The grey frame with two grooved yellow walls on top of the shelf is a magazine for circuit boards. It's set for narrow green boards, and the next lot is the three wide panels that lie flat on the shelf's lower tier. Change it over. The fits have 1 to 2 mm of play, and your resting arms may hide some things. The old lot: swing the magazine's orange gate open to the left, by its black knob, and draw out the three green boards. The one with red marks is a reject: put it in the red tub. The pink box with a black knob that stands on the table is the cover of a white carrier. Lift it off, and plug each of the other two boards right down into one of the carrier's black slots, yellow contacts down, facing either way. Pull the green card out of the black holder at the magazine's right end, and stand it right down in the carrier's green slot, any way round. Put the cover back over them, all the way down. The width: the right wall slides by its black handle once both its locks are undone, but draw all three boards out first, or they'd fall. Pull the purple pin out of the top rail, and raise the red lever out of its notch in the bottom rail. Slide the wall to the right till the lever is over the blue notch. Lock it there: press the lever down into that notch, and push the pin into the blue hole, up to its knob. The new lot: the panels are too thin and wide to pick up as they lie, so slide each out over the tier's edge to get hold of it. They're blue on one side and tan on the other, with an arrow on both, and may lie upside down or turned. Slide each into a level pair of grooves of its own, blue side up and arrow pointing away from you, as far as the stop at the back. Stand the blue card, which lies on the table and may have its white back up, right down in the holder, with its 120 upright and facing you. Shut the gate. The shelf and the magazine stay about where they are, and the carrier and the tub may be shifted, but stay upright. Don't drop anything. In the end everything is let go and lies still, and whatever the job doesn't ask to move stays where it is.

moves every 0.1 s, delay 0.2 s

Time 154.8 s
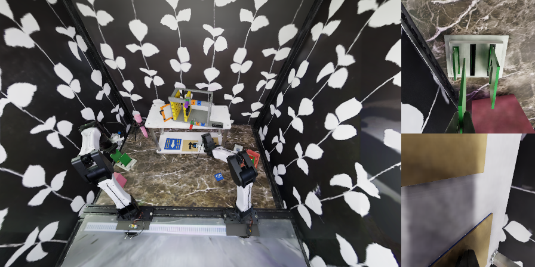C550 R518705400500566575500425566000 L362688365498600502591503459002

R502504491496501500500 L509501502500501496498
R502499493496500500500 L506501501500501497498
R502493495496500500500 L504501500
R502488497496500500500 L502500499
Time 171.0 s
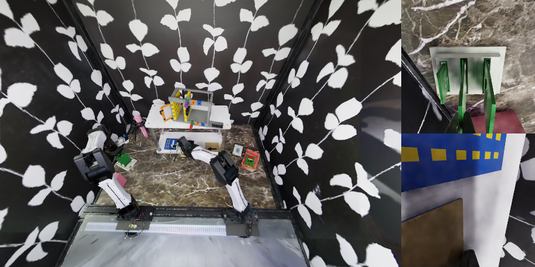C550 R484705396501566575502425566000 L365698367501600502590500457002

R503487498497499499500
R503483500497499500500
R501482502
R500479503
R499477503501499503500
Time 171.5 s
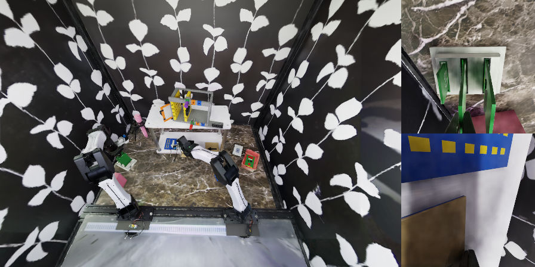C550 R484705395503569572499428569000 L365698367501600502590500457002

R498475503502499504500
R498473504502499504500
R498469505503499505500
R498468505504499505500
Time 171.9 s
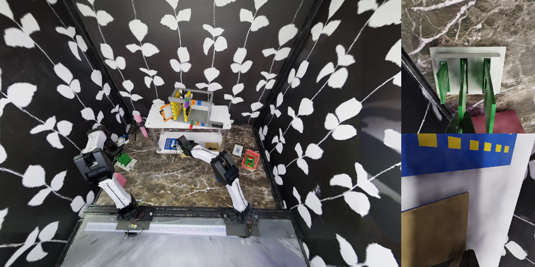C550 R485704394504571571498429571000 L365698367501600502590500457002

R498471505504499505500
R498475505503499505500
R498478505503499504500
R498479506503499504500
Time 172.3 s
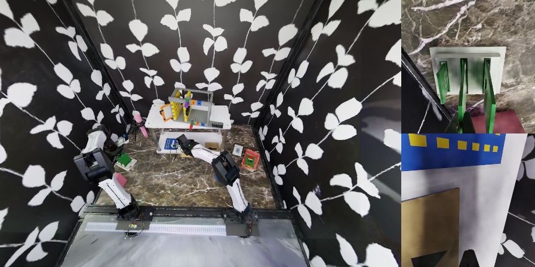C550 R485702394503570571498429570000 L365698367501600502590500457002

R497478506503499504500
R497478506503499504500
R497480505503499504500
R498486503502499503500
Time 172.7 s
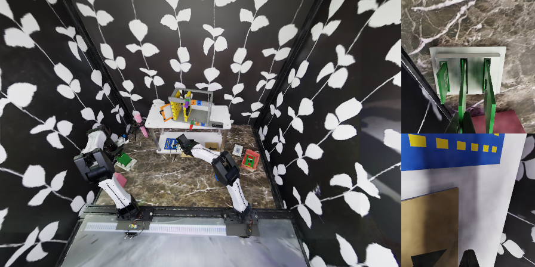C550 R485701394503570571499429570000 L365698367501600502590500457002

R499494502
hold
R501503501
R501503501
